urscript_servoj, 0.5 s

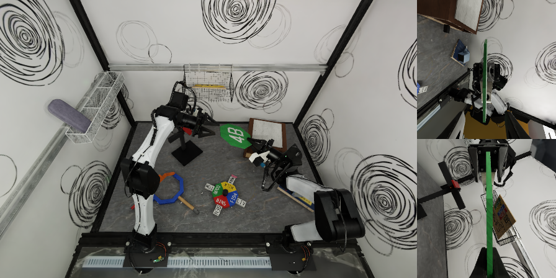R joints 6 82 35 63 -49 -59, 356 -134 290, 54 82 18, 17 -31 93, 4. L joints -19 115 124 -62 66 -50, 382 22 339, -5 -95 -32, 17 -32 93, 49. Camera -137 52 894, 64 -1 -77, 0 -100 1
servoj([0.1075, 1.4358, 0.6151, 1.0918, -0.8580, -1.0307]) # right
rq_move(245) # right
servoj([-0.3280, 2.0103, 2.1559, -1.0812, 1.1598, -0.8737]) # left
rq_move(121) # left

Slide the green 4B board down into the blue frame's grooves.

servoj([0.1075, 1.4326, 0.6151, 1.0918, -0.8514, -1.0307]) # right
rq_move(255) # right
servoj([-0.3830, 1.9927, 2.0844, -0.9126, 1.1283, -0.9818]) # left
rq_move(118) # left
